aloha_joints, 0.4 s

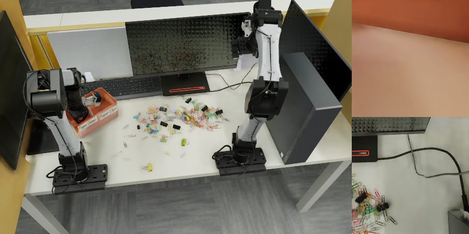R joints -13 76 97 -84 -5 -11, 270 -359 313, 47 -2 -88, -2 -100 1, 95. L joints 2 94 54 -50 -7 57, 265 339 38, 1 13 -99, -83 -55 -8, 38. Camera -559 16 977, 64 -8 -76, -12 -99 0
[0.029, 1.632, 0.939, -0.869, -0.128, 1.002, 0.40, -0.228, 1.326, 1.701, -1.469, -0.084, -0.199, 1.00]

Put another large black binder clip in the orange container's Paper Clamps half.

[0.029, 1.624, 0.946, -0.878, -0.128, 1.002, 0.39, -0.228, 1.326, 1.701, -1.469, -0.084, -0.199, 1.00]
